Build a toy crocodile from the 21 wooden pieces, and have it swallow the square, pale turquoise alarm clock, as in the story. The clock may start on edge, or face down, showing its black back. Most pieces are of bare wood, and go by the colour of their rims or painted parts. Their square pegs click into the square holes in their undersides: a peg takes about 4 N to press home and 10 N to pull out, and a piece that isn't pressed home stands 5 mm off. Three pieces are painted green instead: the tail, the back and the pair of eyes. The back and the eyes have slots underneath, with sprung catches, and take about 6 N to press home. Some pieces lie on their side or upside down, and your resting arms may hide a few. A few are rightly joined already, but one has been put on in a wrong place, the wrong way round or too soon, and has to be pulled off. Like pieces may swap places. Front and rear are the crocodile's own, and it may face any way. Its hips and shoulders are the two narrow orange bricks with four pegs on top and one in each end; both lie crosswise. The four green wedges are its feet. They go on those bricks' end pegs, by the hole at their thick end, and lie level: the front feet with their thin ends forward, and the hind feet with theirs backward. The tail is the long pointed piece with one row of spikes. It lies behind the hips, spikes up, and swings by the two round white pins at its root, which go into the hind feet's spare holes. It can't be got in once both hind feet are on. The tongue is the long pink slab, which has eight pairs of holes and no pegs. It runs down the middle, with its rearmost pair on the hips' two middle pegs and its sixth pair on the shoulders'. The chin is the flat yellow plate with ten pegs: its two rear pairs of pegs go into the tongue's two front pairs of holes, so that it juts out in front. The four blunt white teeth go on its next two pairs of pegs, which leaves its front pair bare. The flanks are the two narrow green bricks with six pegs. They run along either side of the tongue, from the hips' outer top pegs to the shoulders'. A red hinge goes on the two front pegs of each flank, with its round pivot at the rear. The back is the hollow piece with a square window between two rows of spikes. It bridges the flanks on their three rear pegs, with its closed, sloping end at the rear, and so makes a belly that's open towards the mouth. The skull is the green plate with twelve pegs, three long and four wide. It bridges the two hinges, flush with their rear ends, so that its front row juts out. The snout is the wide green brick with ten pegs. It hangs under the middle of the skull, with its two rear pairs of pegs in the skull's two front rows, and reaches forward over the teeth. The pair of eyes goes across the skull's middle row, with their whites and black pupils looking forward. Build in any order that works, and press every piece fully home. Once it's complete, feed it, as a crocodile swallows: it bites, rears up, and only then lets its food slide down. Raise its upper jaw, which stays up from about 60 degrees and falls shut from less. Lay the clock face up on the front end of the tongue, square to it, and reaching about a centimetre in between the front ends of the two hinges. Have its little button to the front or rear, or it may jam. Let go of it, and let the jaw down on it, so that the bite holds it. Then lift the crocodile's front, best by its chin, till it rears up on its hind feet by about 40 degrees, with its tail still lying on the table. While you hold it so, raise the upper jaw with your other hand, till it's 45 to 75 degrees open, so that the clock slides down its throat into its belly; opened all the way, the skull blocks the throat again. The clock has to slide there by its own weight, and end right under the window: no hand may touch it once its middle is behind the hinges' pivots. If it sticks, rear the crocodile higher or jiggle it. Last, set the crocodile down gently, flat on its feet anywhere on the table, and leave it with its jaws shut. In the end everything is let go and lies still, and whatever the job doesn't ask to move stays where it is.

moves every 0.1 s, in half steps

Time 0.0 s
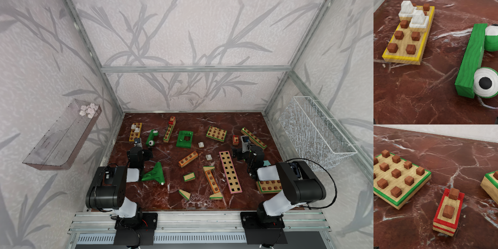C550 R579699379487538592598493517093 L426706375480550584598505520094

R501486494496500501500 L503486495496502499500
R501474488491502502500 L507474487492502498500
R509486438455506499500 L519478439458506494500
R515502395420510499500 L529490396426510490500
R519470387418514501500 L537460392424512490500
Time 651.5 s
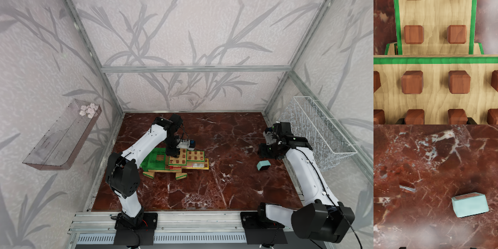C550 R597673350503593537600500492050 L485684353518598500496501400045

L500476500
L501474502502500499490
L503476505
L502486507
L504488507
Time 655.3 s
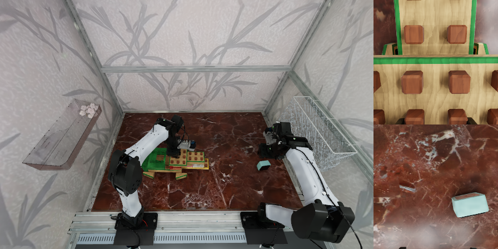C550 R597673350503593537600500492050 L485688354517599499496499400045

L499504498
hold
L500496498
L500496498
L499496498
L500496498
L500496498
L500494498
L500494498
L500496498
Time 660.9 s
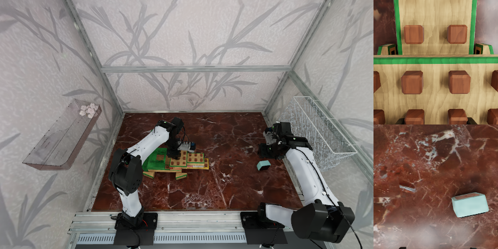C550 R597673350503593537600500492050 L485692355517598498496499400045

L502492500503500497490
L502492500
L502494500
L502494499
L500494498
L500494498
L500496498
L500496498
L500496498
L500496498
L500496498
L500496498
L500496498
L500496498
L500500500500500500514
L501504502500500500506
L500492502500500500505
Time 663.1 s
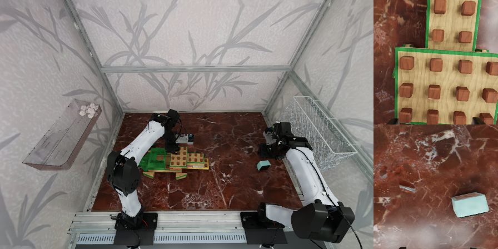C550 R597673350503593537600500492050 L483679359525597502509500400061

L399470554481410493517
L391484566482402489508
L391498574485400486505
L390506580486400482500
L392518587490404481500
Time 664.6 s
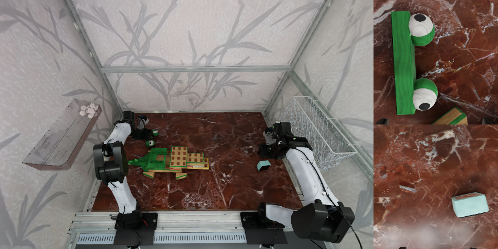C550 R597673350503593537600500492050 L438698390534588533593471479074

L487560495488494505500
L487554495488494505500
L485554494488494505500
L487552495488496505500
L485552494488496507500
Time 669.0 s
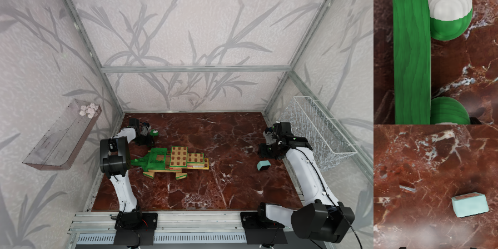C550 R597673350503593537600500492050 L437716391531591530595474483052

L500500498498500500460
hold
hold
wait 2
R488492516512506501500 L500490500
R476484531524512504500 L500480500
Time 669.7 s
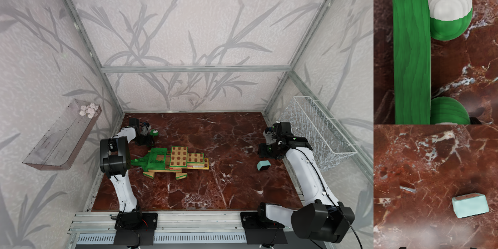C550 R596673351503592539600501491050 L437716391531591529595473483052

R444474546541514510500 L508454494500502498490
R417466554554514515500 L514430491
R392460556562510523500 L537392491513510497490
R383454558567508531500 L558356491526514494490
R377448559567504537500 L574322501543520494490
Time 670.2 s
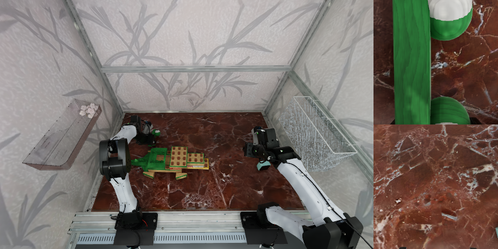C550 R576670356493577563599513495050 L442706387532591526594473479052

R375442558566502543500 L584310510554522490490
R371436557564498550500 L596328513561526488490
R370428553562494556500 L604350513563528485490
R369422548561490564500 L614384507568532482490
R366416544560486568500 L621408503569534480490
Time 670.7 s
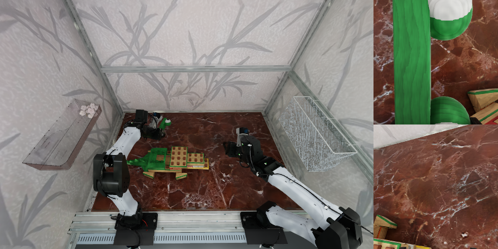C550 R550666361468550581592538512050 L461684386543579544587477456052

R367420540553482570500 L624422497569534478490
R367424531548478573500 L628420498572536474490
R376440528539476569500 L627416496573536472490
R381452523532474563500 L625410493574538468490
R403474528520478544500 L624408491572538468490
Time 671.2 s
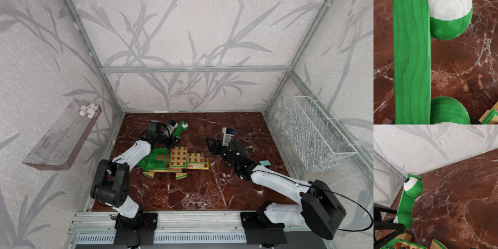C550 R528666367447523582573561531050 L485686379561563549572482433052

R421490530511484530500 L621406486570538466490
R446492526506490516500 L613414482563536468490
R461484524506494510500 L606424480557534469490
R474470514510496511500 L578448484541526475490
R482468508510498511500 L555474485527518484490
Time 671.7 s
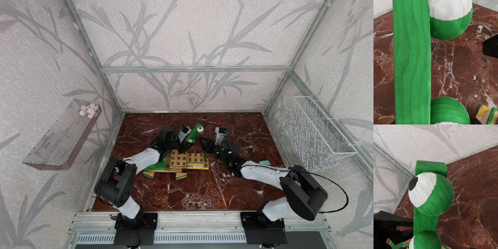C550 R521670372443521579569565532050 L505684374577545546555490417052

R485472504508498510500 L529472493520510486490
R485474503506498508500 L516462500519506488490
R487476503506498508500 L509454504519504488490
R487476503506498508500 L507454506519504488490
R489478503506498508500 L507456504517504488490
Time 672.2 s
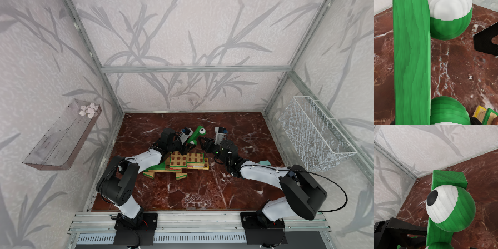C550 R520669372442519579568566534050 L507685373578544545553491416052

R493484504505498505500 L507456504517504488490
R496490501 L505460503517504490490
R498496500 L503464503514504491490
L501470502512502495490
L501476502509500496490
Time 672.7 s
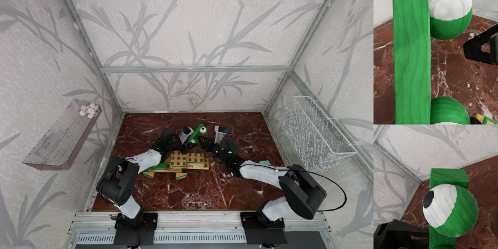C550 R519667372441516579566566535050 L508681373581538545551493414052

L500482502
L498490501
hold
hold
L498504500
L500504500
hold
L498504501
L498504501
L498504501
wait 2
R494502509
R488502516
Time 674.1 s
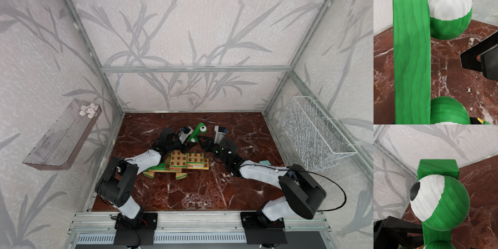C550 R519667372441516579566566536050 L508679373581536546551494414052

R479502528500500502500
R474502533
R473502535
R474500533
R479496526
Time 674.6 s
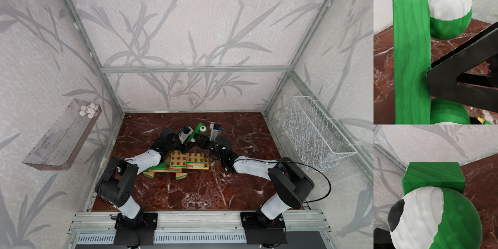C550 R514670378441518579566566535050 L508680373581537546551494414052

R485492521
R491490512
R494488509
R497490505
R497490505
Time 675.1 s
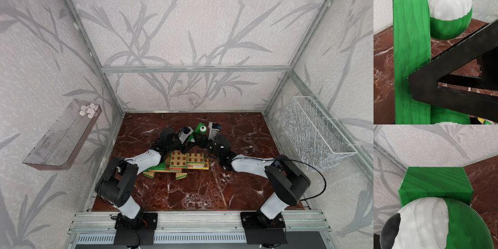C550 R513670379441517579566566535050 L508680373581537546551494414052

R497490505
R497492505
R497494505
R499496504
hold
hold
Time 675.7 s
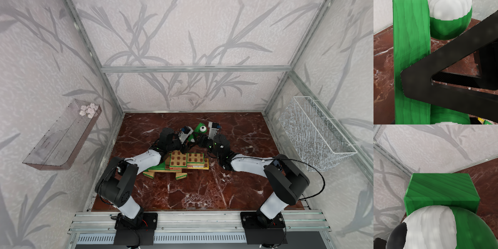C550 R512669380440516579565567536050 L508680373581537546551494414052

R502498500500502498460
R502500500499502498460
R502500500499502498470
R500498500500500498471
R500498500500500498471
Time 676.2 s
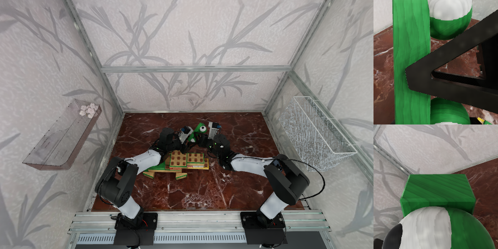C550 R512669380441516579565567535031 L508680373581537546551494414052

R500498500500500498471
hold
hold
hold
hold
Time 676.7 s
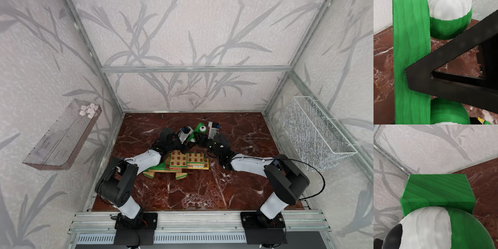C550 R512669380441516579565567535031 L508680373581537546552494415052

L502498500500500500518
L502498499500500500518
L493494494500500500516
R500496498 L484492490
R500492500 L465488473498502501500
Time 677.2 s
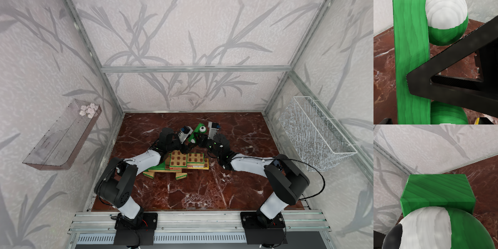C550 R512670380441518579566566535031 L507678372581536547552495414068

R500492500 L449488457495506503500
R500496498500500500490 L426488447489510502500
R500502498 L416490440485516503500
R504514491497498487490 L409484451485514501500
R506528483494494474490 L406478463488512499500
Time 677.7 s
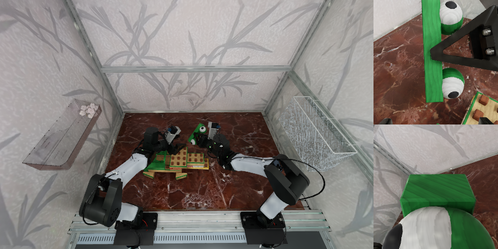C550 R512671380441520578568564535031 L490671367581536547551496414068

R508534467492488457490 L424478482492504498500
R511530453492484447490 L443474498496500499500
R509518445494478441490 L473476500
R507514438494474439490 L490482498
R509518436494470439490 L500490492499506498500
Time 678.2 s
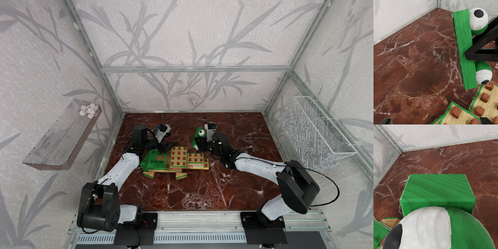C550 R513672373442539572580543541031 L481668368580537548553495415068

R512524433493468437490 L502492492497504497500
R515528430491466434490 L501492494
R516526426490462432490 L501492494
R519522422490458430490 L501490496
R524520419490454430490 L500492498
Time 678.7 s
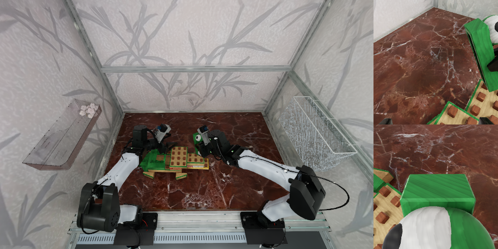C550 R512672363447561559580513559031 L481668367581536547552494415068

R527518416491452428490 L500494500
R529518414491448428490
R529518414490446430490
R532522419491446428490
R531530421489444427490
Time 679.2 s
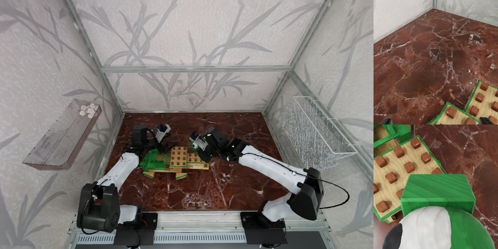C550 R512668350455578543556487582031 L481667367581536546551494414068

R533536422487444425490
R533536424485442426490
R532530427486440429490
R522536433489440434490
R517546438490440438490
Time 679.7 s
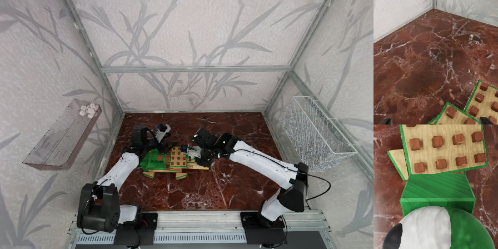C550 R509668339471591529516475596031 L481667367581536546552494415068

R510580441489440442490
R507608446490440446490
R511638445488440446490
R517660440487440443490
R519670439485444443490
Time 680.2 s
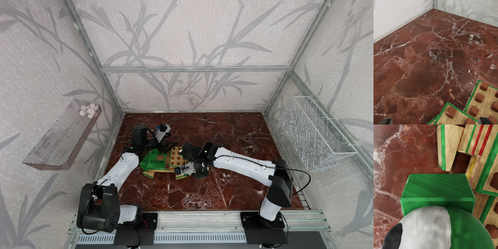C550 R507688328489598517473481594031 L481667367581536546552493415068

R520666441484448447490
R524642450486460455490
R529622458487472462490
R537586468489484469490
R542560473492494473490
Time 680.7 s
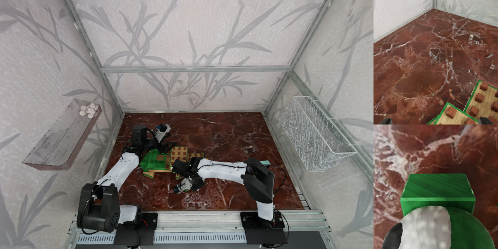C550 R506710321503599511451492587031 L481667367581536546552493415068

R544540478493498478490
R544530480493500480490
R542528479493500480490
R542526479493500480490
R544526480491500477490
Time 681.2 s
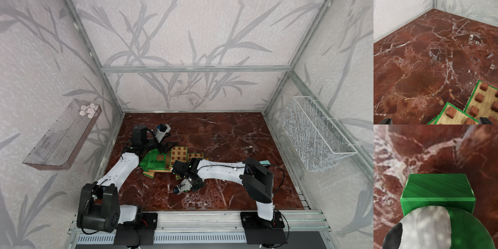C550 R506711321503599511451492587031 L481667367581536546552493415068

R544526478491500477490
R542522481493500480490
R533516483494500484490
R521506491497500489490
R509502496
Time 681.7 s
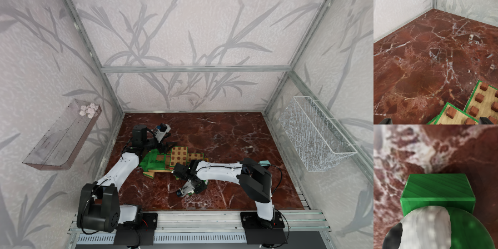C550 R511714319512599508450500586031 L481667367581536546552493415068

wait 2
R496498501
R496498501
R496498501
R495498503
R495498503
R495498503
R495496503
R495496503
R498496501
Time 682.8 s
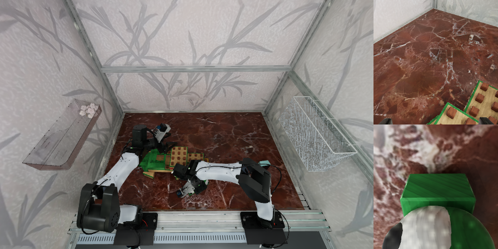C550 R511714318513599508450500586031 L481667367581536546552494415068

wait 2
R498504501501502502490
R493508504503502505490
R493514504
R495520503
R502520500500500502490
R509518498499500498490
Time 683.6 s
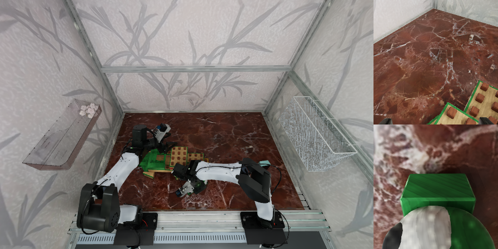C550 R510715319511599509450498586031 L481667367581536546552494415068

R509514496
R507510498
R507508498
R507508498
R507508498
R507508498
R507508498
R507508498
R507508498
R504506499
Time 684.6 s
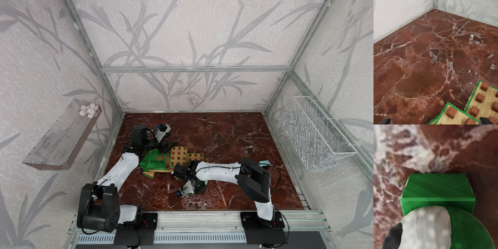C550 R511716319513599508450499586031 L481667367581536546552494415068

hold
hold
hold
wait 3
R502500499500500498522
R507500498499500496522
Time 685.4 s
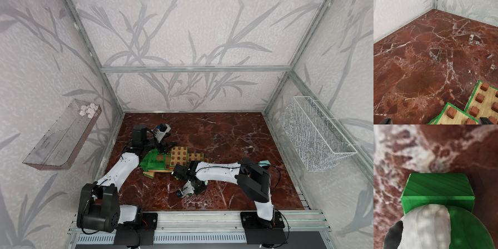C550 R511716319512599508450499586041 L481667367581536546552494415068

R507500498499500496519
R507500498
R507486498
R505474497
R518442494498510493500
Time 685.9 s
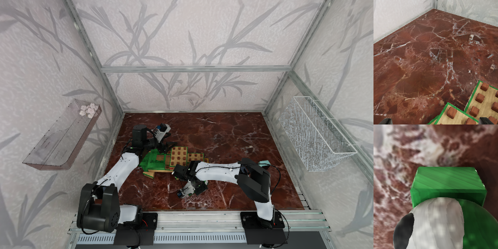C550 R512716318515599507450501587051 L481667367581536546552494415068

R528410494499518494500
R551378500500538500500
R571354503503554505500
R585338514507566514500 L499506498498500501500
R586338519508572518500 L497510495494500501500
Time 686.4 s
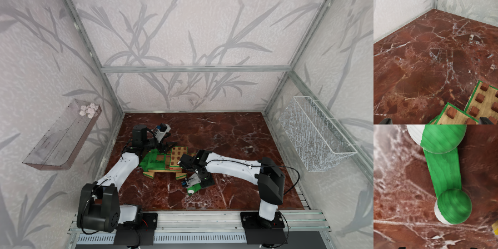C550 R522695321515599506473498596051 L481667367581536546552494415068

R583358524509576523500 L500522482482498506500
R578376527510578527500 L502534467469496511500
R582412534513584532500 L512540443452496519490
R585436539514588536500 L521540421442496527490
R595460540516590535500 L531530398438498536488
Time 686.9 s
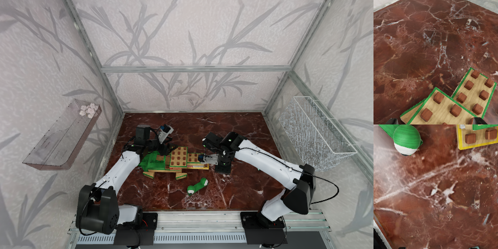C550 R541676331504599510526489596051 L483671361576551539554483418058

R599478542516592535500 L530530386434496542493
R598486544519590533500 L525530379435494554495
R597486548521590534500 L520530375437492563500
R596484552524590535500 L526522383450496570500
R596482554529590534500 L528522394460496573500
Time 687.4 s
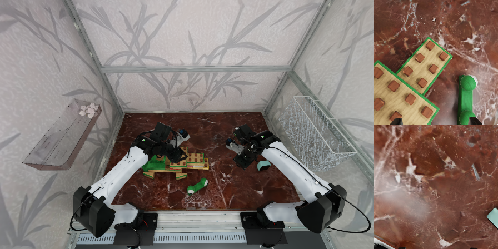C550 R567675340500598518579489561051 L496668343558579520556478420052

R599482557531590532500 L538542410473500568500
R600480561534588531500 L543554426486500558500
R601480559532584528500 L541590440496502550500
R597480557533580525500 L540614452502502542500
R575484541527560517500 L532636452503502538500
